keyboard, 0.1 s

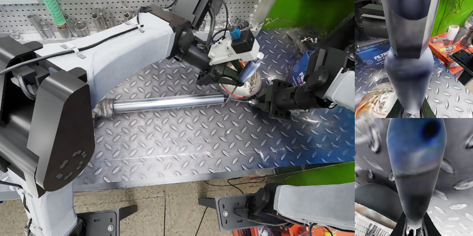R 272 514 263, -30 89 34, -12 32 -94, 21. L 164 373 253, 89 37 -27, -33 11 -94, 21. Camera 552, 4 93 38, 100 -5 0

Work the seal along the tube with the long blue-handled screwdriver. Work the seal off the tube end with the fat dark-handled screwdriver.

R> x21 L> x21
